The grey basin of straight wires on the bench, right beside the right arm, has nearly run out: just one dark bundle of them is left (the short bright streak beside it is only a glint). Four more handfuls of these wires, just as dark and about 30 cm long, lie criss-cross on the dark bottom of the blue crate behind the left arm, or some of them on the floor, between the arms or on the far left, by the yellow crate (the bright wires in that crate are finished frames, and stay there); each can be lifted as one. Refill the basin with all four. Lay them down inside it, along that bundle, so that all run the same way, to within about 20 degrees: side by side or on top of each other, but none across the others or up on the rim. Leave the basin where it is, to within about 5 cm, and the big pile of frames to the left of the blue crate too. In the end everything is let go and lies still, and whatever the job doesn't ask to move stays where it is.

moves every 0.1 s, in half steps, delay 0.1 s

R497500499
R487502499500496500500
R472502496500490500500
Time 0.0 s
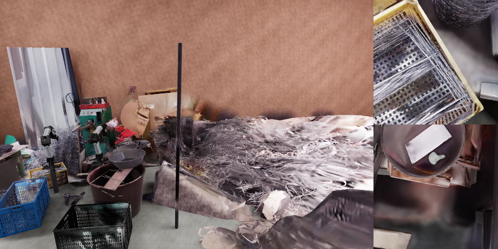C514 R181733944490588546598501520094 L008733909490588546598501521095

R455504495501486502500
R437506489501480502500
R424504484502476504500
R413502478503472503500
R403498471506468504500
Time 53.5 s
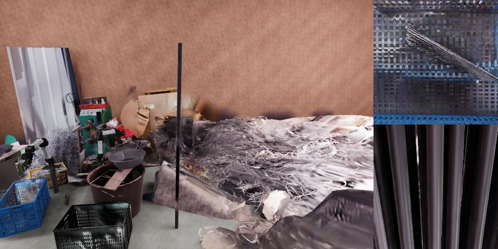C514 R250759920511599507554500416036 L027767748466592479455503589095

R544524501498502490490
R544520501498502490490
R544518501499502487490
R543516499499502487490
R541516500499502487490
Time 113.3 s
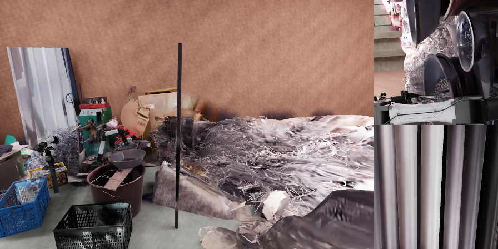C514 R275753917525596514547500412029 L082737803599516496484599502094

R478562472480496526490
R478560472480496526490
R475558471480498526490
R474558470480498526490
R471556471480496526490
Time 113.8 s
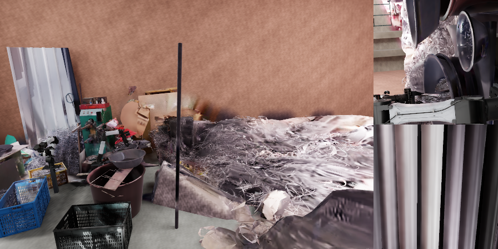C514 R277757917525596513546500411029 L082737803599516496484599502094

R469550472480496526490
R465548473480496526490
R464546476481496527490
R463546474481496527490
R463544474481496527490
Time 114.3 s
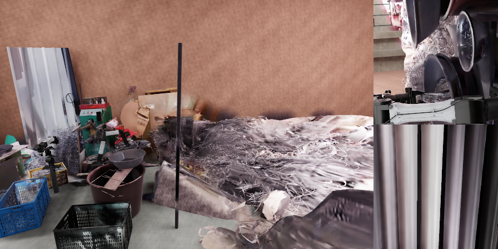C514 R278758916525596512546499411029 L082737803599516496484599502094

R461540475483496527490
R461526475486498523490
R463514479490498517490
R467506483493500514490
R473504487494500511490
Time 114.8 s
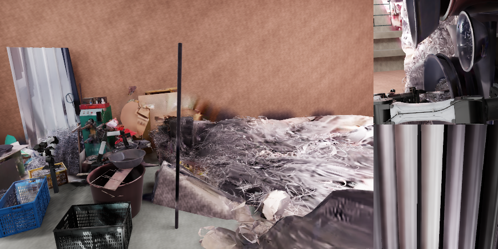C514 R276763914518598507548498412029 L082737803599516496484599502094

R480500493497500508490
R488500496
R493498499
hold
hold
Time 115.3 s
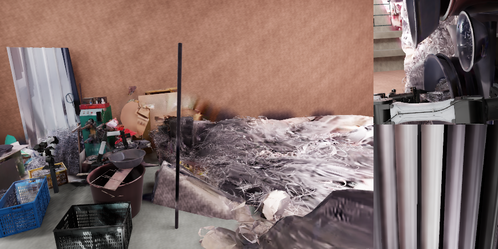C514 R273763913514599505548498412029 L082737803599516496484599502094

hold
R499520503
R500542504
R500550504
R508538508503500492490
R515514509506502489490
R517502510505502487490
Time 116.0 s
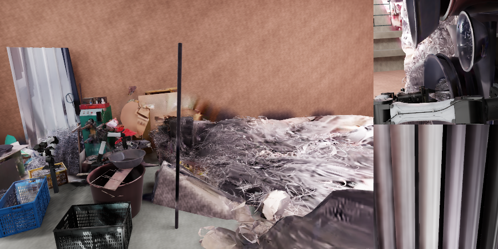C514 R271773912510599503548498412029 L082737803599516496484599502094

R516502508504502490490
R516504508505500491490
R516504508503502492514
R515504509503500492513
R515504511503500492511
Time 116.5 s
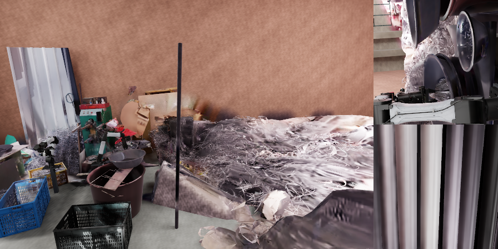C514 R271773912512599504548498413040 L082737803599516496484599502094

R513506505
R512508504
R512506504
R510460504
R508412503
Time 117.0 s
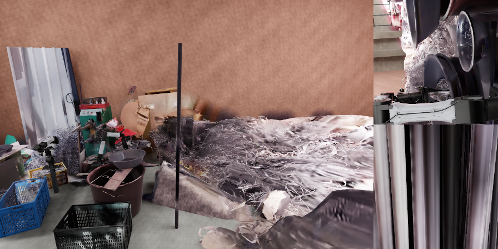C514 R272772912513599505548498412041 L082737803599516496484599502094

R491372495503500492540
R461364479502500495540
R409394458499498503535
R378406447498496505515
R374424446499496503508
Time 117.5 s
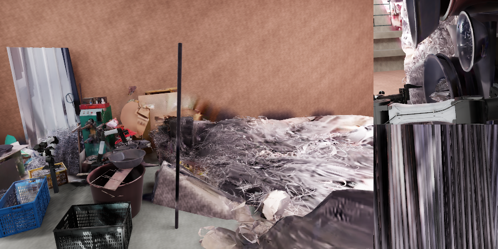C514 R270746911528595511548496412094 L082737803599516496484599502094

R381448448499494503500
R394478453498494505500
R422498468496494510500
R433506474496494510500
R441510477498494510500
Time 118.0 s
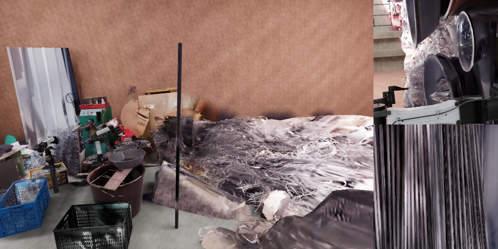C514 R253735904536592515549494413094 L082737803599516496484599502094

R441512477498494510500
R444506480499494507500
R452506483499496507500
R460512486498496510500
R465514489498496510500
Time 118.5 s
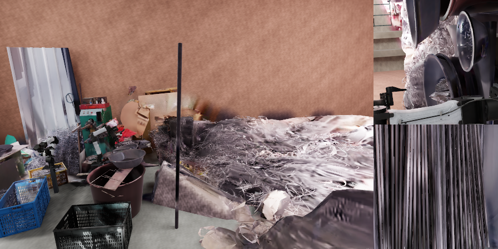C514 R247733901540590516550494413094 L082737803599516496484599502094

R468514490496496512500
R465514489498496510500
R465512489498496510500
R468514490498496512500
R475512493496496512500
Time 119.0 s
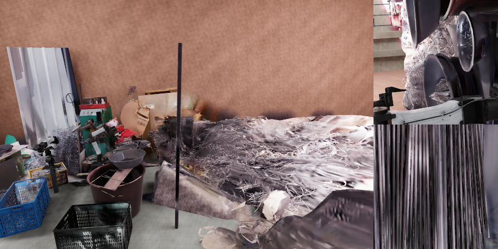C514 R244732899541590517550493414094 L082737803599516496484599502094

R481516495497496514500
R481518497495498515500
R481518497495498515500
R481518497497498514500
R484516498496498512500
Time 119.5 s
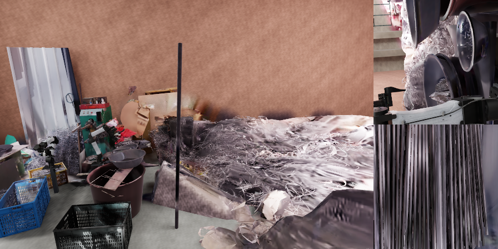C514 R242733899540590516550493414094 L082737803599516496484599502094

R489514500498498510500
R494510500499498507500
R496506502
hold
hold
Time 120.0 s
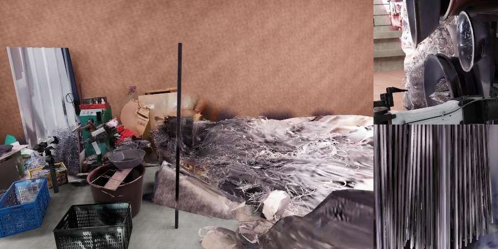C514 R241734898536592515551494414094 L082737803599516496484599502094

hold
hold
hold
hold
hold
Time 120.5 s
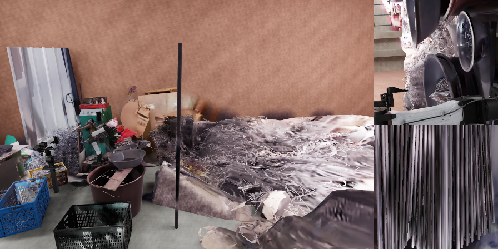C514 R241735898536592515552494415094 L082737803599516496484599502094

hold
hold
hold
hold
hold
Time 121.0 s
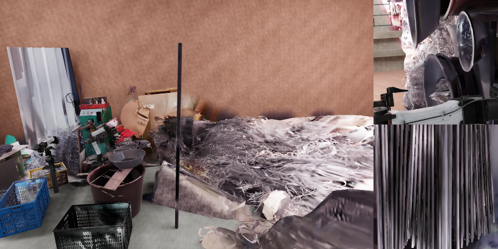C514 R241735898536592515552494415094 L082737803599516496484599502094

hold
hold
hold
hold
hold
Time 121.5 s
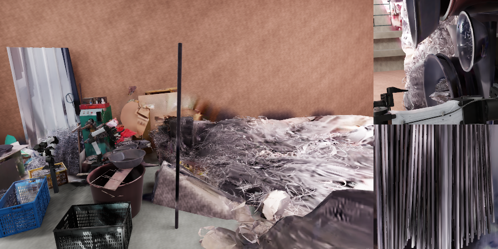C514 R241735898536592515552494415094 L082737803599516496484599502094

done
